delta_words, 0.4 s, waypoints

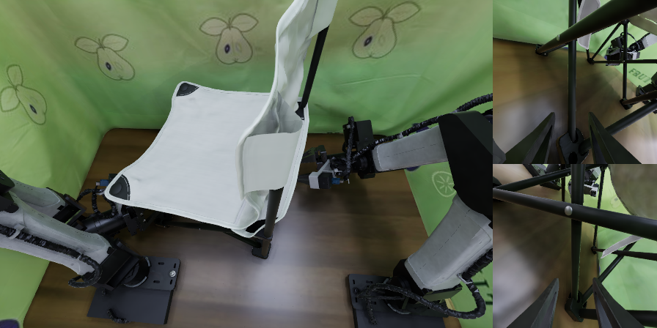R 107 548 298, -97 26 1, -19 -73 66, 47. L -259 561 217, 78 30 55, 62 -45 -64, 47. Camera 620, -3 86 50, 100 4 0

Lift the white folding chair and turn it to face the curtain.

R left 9 away 1 tipnear 2 cw 1 tipleft 1 open 1 L right 5 down 5 away 14 ccw 2 open 1
